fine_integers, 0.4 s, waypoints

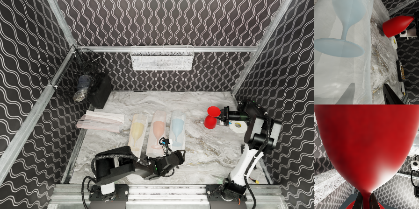R 400 -289 162, 28 91 -30, -96 25 -15, 11. L 196 -81 73, 64 -63 -44, -10 -64 76, 41. Camera -120 56 908, 63 0 -78, 0 -100 0
40016,-28940,16160,-12778,14761,7551,1100,19577,-8081,7284,21219,2535,8307,4136

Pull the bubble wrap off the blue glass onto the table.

44003,-29136,15209,-10299,15416,8611,0,19583,-8099,7310,21224,2534,8307,4176
